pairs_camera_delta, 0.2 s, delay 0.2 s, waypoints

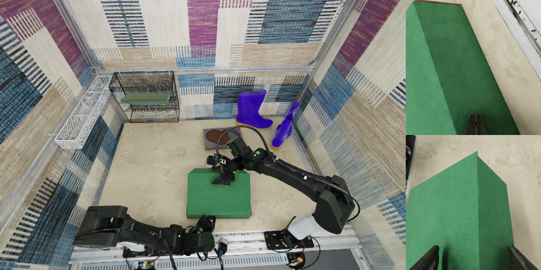R 51 181 773, -70 46 55, 1 -76 65, 70. L 46 372 755, 57 -13 81, -37 84 40, 0. Camera 878, -1 -63 -77

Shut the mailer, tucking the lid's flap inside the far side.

R: position x=-2 y=+8 z=-5 rotation rx=-11.8 ry=+0.0 rz=+0.0 grip=-13 | L: position x=-1 y=-4 z=+7 rotation rx=-0.1 ry=-0.5 rz=-0.4
